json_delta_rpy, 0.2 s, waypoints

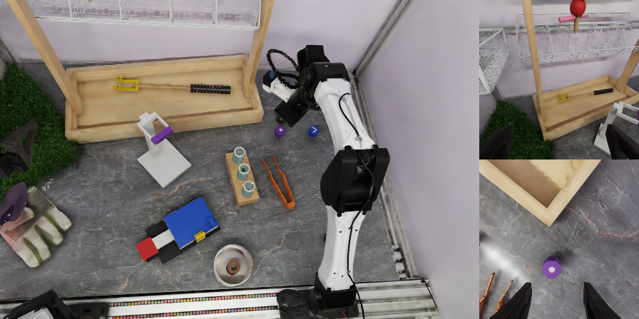R 507 -258 103, 22 15 -96, 72 -69 6, 53. L 326 333 346, 95 -25 -17, -25 -97 -1, 90. Camera 5 -6 865, 42 -13 -90, -6 -99 11

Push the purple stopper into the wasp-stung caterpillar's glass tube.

{"right": {"position": {"x": -11.9, "y": -4.8, "z": -24.4}, "rotation": {"roll": -0.8, "pitch": 4.6, "yaw": -0.5}}, "left": {"position": {"x": 0.1, "y": 0.0, "z": -0.2}, "grip": 1.00}}
